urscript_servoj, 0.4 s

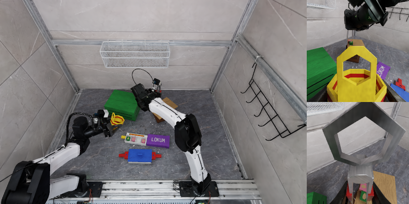R joints 40 122 109 -38 62 47, 489 -97 231, 79 -49 -37, -54 -84 -2, 31. L joints -7 69 24 32 52 4, 298 136 199, 51 -85 -12, -85 -52 11, 67. Camera -138 -54 877, 65 -1 -76, -1 -100 1
servoj([0.6929, 2.1223, 1.9085, -0.6617, 1.0767, 0.8269]) # right
rq_move(170) # right
servoj([-0.1155, 1.2001, 0.4105, 0.5612, 0.9029, 0.0773]) # left
rq_move(69) # left

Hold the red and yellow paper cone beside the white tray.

servoj([0.7051, 2.2733, 2.1442, -0.9947, 1.2208, 1.0955]) # right
rq_move(175) # right
rq_move(88) # left
